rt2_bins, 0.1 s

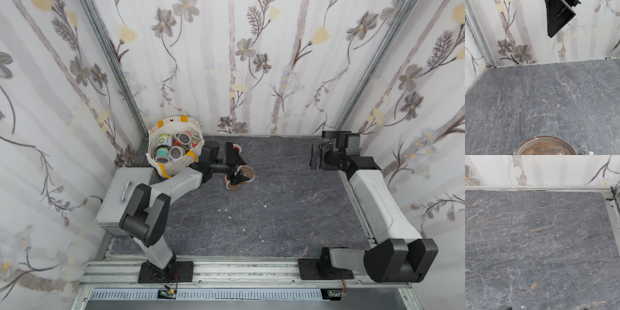R 341 -310 233, 74 -2 -67, -2 -100 1, 74. L 342 -5 184, 14 -95 -26, -98 -11 -14, 67. Camera -147 72 882, 64 -3 -77, -2 -100 2

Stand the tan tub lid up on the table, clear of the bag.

0 128 128 128 128 128 128 0 123 119 122 124 127 128 76
